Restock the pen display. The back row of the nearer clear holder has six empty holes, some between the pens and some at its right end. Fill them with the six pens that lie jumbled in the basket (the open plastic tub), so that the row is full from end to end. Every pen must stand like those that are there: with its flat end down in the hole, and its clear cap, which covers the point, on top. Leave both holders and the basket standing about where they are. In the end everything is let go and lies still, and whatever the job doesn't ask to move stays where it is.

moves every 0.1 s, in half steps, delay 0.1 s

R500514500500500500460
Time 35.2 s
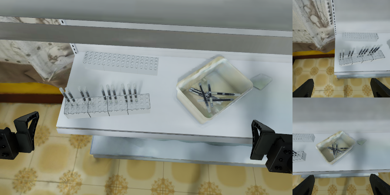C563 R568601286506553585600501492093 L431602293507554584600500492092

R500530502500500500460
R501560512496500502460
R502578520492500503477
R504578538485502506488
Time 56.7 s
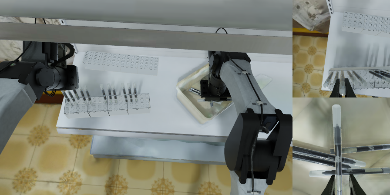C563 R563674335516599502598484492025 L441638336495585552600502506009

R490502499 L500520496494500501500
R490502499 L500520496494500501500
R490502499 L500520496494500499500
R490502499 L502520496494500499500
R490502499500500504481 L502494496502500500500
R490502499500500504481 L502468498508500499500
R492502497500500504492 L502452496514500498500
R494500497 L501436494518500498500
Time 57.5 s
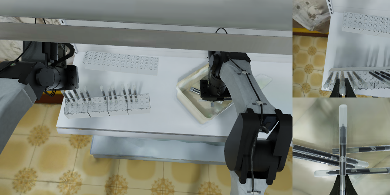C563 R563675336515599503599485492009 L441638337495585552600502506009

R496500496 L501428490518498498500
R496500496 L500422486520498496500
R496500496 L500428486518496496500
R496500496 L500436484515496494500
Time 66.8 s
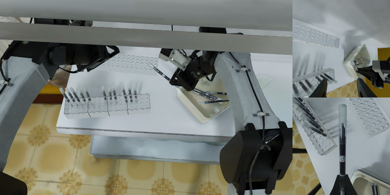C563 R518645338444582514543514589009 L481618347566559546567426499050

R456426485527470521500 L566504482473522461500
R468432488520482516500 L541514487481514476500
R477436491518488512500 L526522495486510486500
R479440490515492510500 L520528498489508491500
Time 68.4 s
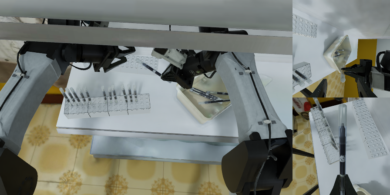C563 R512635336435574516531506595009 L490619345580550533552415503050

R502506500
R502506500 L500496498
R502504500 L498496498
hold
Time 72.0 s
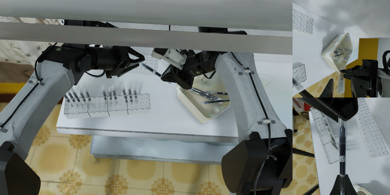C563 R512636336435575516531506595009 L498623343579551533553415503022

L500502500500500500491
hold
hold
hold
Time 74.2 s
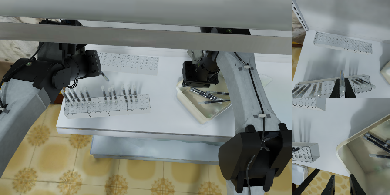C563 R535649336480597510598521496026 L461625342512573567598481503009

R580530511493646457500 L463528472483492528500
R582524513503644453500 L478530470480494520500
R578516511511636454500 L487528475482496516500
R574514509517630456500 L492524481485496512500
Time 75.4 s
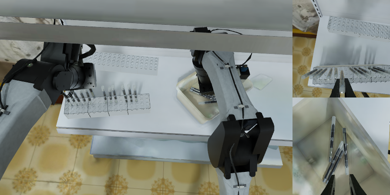C563 R560659336540592502499503400026 L455631334498583555600497507009

R530520502497508488500 L499502506
R527514505499504490500 L498496504
R523502505501502492500 L498492502
R521496504501502492500 L500496502
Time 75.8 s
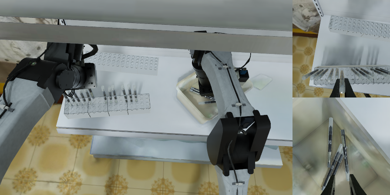C563 R562662336542591500495502400026 L455632335496584555600500508009

R521496504501502492500
R519496504501502492500
R517498504501502494500
R511500505
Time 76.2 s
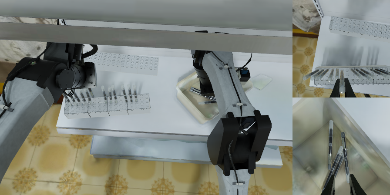C563 R564661337544590500495503400026 L455632335496583555600500508009

R504502504
hold
hold
hold
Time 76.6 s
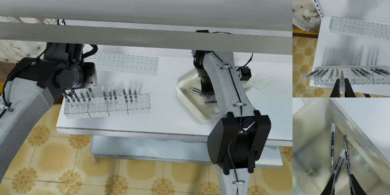C563 R564662337545589500494503400026 L455632335496583555600500508009

hold
hold
R504504498500498500500 L500504498498498498500
R508508499498496500500 L498508498
R517518492494492499500 L500516500496498498500
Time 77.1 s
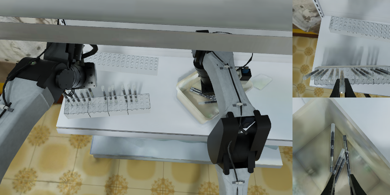C563 R564662337545589500494503400026 L455632335496584555600500508009

R525520491494488499500 L500522504494498499500
R532524484492484497500 L501534506492498501500
R534510484494482497500 L501538506490498501500
R531492486498482498500 L501536508492498501500
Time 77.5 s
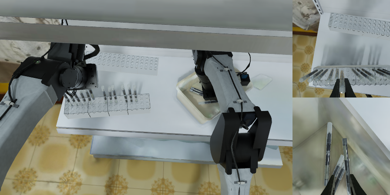C563 R569673336546589497498497400026 L455636336495586551600501508009

R525482491502486498500 L501534508494498501500
R517478494502488500500 L500528504
R514480496502492500500 L500518502
R508480497504494500500 L500508502
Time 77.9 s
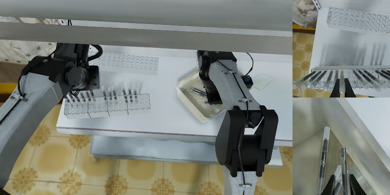C563 R572675335546589497502496400026 L455640337494587549600502508009

R506478499504494500500 L500504502
R504474496504494500500 L500504502
R502474496 L500504502
R502472496 L500504502
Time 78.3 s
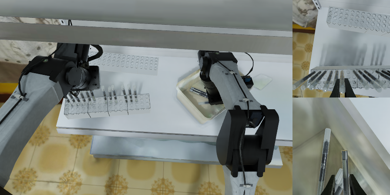C563 R573676336547588499503497400026 L455640337494587549600502508009

R502474496
R502472496
R502474498
R500480502
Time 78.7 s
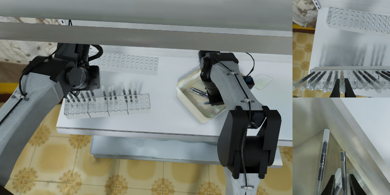C563 R573674335547588499504497400026 L455640337494587549600502508009

R498490502
hold
R498504498
R498504498
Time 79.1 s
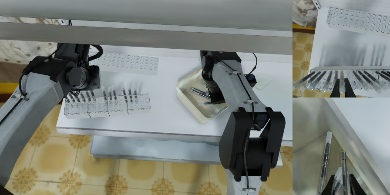C563 R573672335547588501505498400026 L455640337494587549600502508009

hold
hold
hold
R498504500
R498508500498500500500
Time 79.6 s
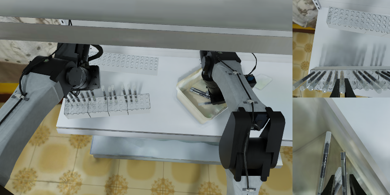C563 R573672335547588501505498400026 L455640337494587549600502508009

R498512498496500500500
R498518496
R500522496494500501500
R497526494492500501500
R497524494492500501500
R498524496492500501500
R498524498494500501500
R498524498494500501500
R498524498494500501500
R500524498494500501500
R498524498
R498520500
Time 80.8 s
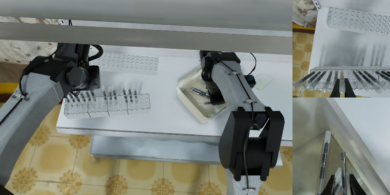C563 R573674335547588500505497400026 L455640337494587549600502508009

R498510500
hold
hold
hold
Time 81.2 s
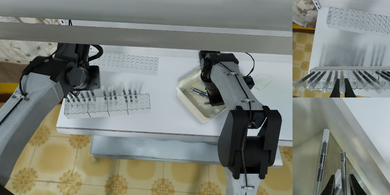C563 R573675335547588499505496400026 L455640337494587549600502508009

R498502500500500500480 L500506500
R498502500500500500480 L500510500498500498500
R500502500500500500492 L500514500496498498500
L500516500
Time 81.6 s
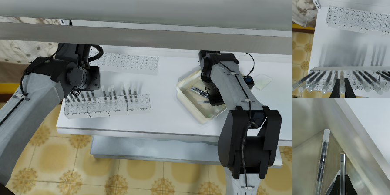C563 R573675335547588499505496400009 L455642337494587548600502508009

R497484512504500500500 L500512500
R495464525508500501500 L500508500
R487440530512502503500 L500502498498500498507
R479422531515504506500 L500496498500500498507
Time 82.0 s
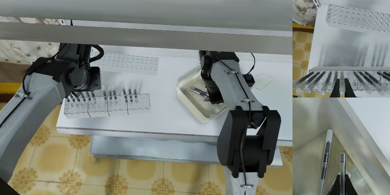C563 R573672337546589500505497400009 L455642337494588548600502509010

R450412522521508522500 L500474496506500497505
R421412517525510537500 L499450494512500497500
R390416503525514557500 L499436492513500494500
R369404497528518571500 L501422490517500494500
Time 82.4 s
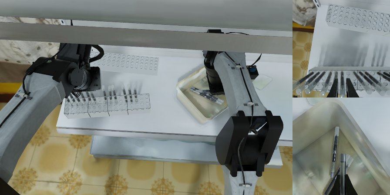C563 R565662339533594504500504400009 L455642337494587549600502509015

R357398485528520581500 L526426497520498484500
R353384479526520588500 L551438504519498476500
R361386468520518582500 L592446511517500460500
R373400467513514577500 L622450514516500446500
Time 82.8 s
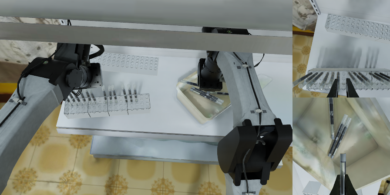C563 R546650337496599512487512402009 L461636338499583555599494510015

R402426471507510560500 L652444512512502432530
R427440476505506544500 L668440510509502422530
R452452484505504528500 L677438501501504419513
R468458486506502517500 L678438491494506418500
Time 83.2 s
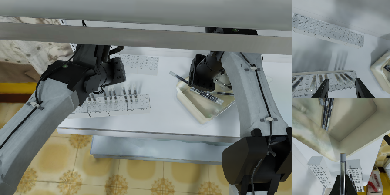C563 R535645334474596514480508402009 L485631340526575561592462507044

R479460488507500511500 L663438483489510425500
R483462490509500507500 L646438475486510431500
R485462490509500505500 L610444477488510445500
R487462489509500505500 L584448480489508457500
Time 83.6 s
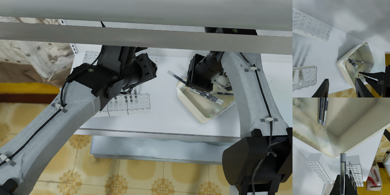C563 R534644334471595514480508402009 L508627337551566556576435507044

R489464491506500503500 L549456490493506471500
R494478497 L530460497498504480500
R498494498 L518462500502504486500
L514464500503506490500
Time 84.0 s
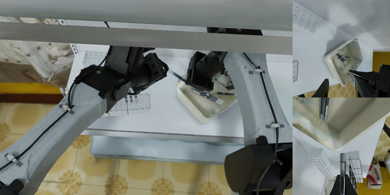C563 R533640333470594517479511403009 L512625336556563553570429510044

L514466500503506492500
L512468501503506492500
L510474499503504494500
L504486500
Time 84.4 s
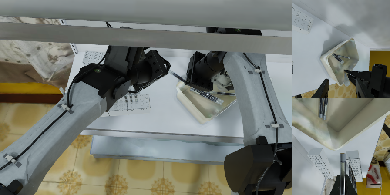C563 R532640333469594516479510403009 L514622336560561553568427508044

L502490500
L500490500
L498494500
hold
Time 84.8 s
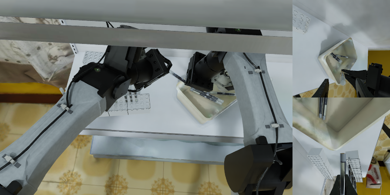C563 R532640333469594516479510403009 L515621336561560553567426507044

hold
hold
hold
hold
hold
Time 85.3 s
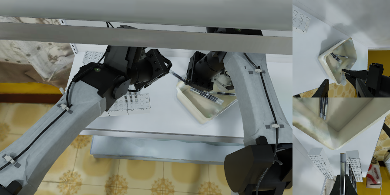C563 R532640333469594517479511403009 L515621336561560553567426507044

hold
L504500500
L508504499
L518512498502498500485
L530520497502498500484
L534532494500498500492
L528546495
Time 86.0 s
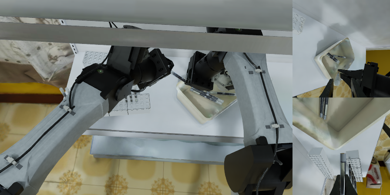C563 R532639333470594517479511403009 L517620336562557554566425505029

L522548495
R498504498 L519548492495500505500
R498504498 L515544490494502503500
R498504498 L513544490492502503500
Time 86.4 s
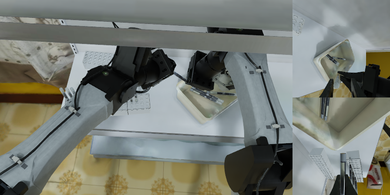C563 R533639333470594517479511403009 L519620337560557556566425505029

R498504498 L513542490492502503500
R498504498 L513542490492502503500
R498504498 L509538491493502505500
R498504498 L502528496494500503500
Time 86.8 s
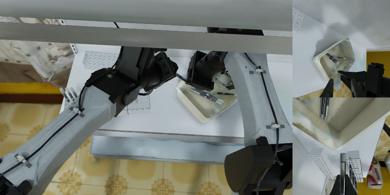C563 R533639333470594517479511403009 L521624335561558554566425506029

R498504498 L494512503
R500504498 L494504503
R500504500 L496500502
R500504500 L496500502
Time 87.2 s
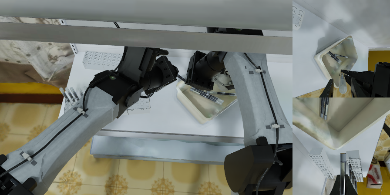C563 R532639333470594517479511403009 L521626335560559553567426507029

L496500502
R500504500
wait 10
L496496502
L493494505
L491494507
L487492510
L487492510
L491492507
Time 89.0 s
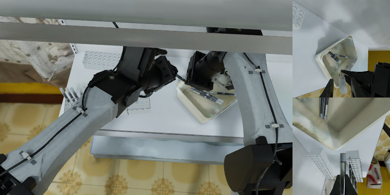C563 R532640333470594517479511403009 L520626335561559553566425508029

L495492505
L495492505
L496490504
L499488506
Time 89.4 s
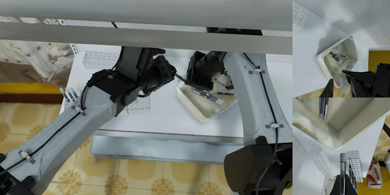C563 R532640333470594517479511403009 L520626335560560553567426508029

L501486506
L502488504
L502494504
hold
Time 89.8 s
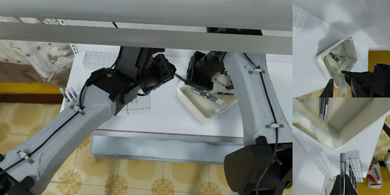C563 R532640333470594517479511403009 L519625336561559553567426507029

hold
hold
hold
hold
hold
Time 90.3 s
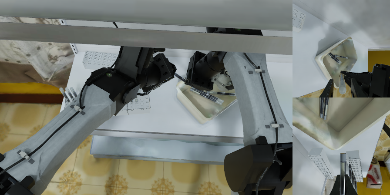C563 R532640333470594517479511403009 L520625336561559553566426507029

hold
hold
L500498500500500502477
L500500500500500502477
L500498500500500502492
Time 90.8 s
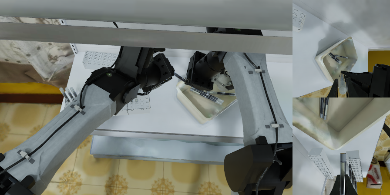C563 R532640333470594517479511403009 L520625336560559553567426507012

hold
hold
hold
R502498500
